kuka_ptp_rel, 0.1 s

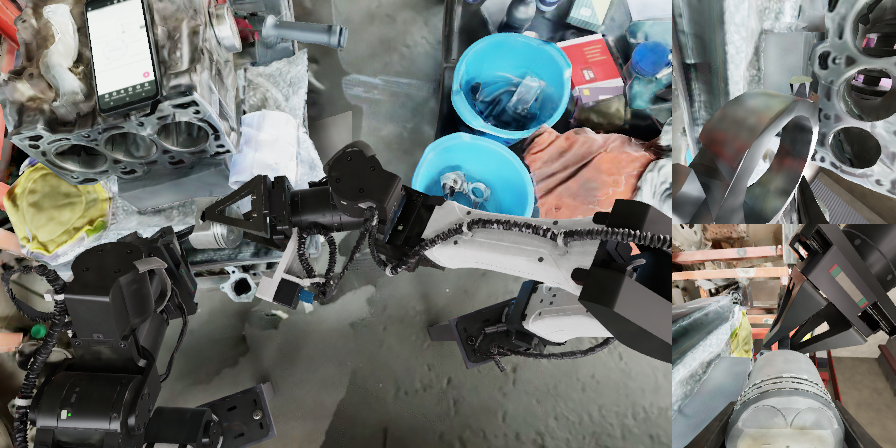R joints 45 87 40 40 -31 -92, 244 110 658, 23 97 -11, 6 9 99, 63. L joints -21 46 46 -44 -6 -106, 244 184 647, 71 -17 -69, 70 3 71, 20. Camera 64 26 1247, 22 -7 -97, -31 -95 0

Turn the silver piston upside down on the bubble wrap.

R: PTP_REL {A1 -0.04, A2 -0.08, A3 0.02, A4 -0.19, A5 0.21, A6 0.00}
R: GRIP(22.5)
L: PTP_REL {A1 0.92, A2 5.53, A3 5.82, A4 -6.00, A5 1.28, A6 0.62}
L: GRIP(13.1)
